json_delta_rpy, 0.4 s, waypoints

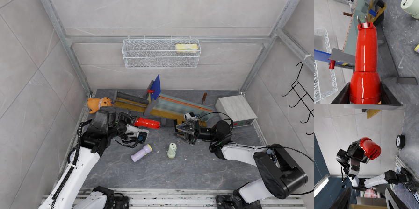R 253 -21 258, 6 99 10, -8 10 -99, 55. L 286 162 284, 63 -55 -55, -52 23 -82, 45. Camera -114 72 896, 63 0 -77, -1 -100 0

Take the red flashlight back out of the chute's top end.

{"right": {"position": {"x": 2.0, "y": 0.0, "z": 2.5}, "rotation": {"roll": 0.0, "pitch": -0.1, "yaw": -1.1}, "grip": 0.60}, "left": {"position": {"x": -26.8, "y": -25.8, "z": 6.9}, "rotation": {"roll": -8.1, "pitch": -7.7, "yaw": -1.9}, "grip": 0.00}}
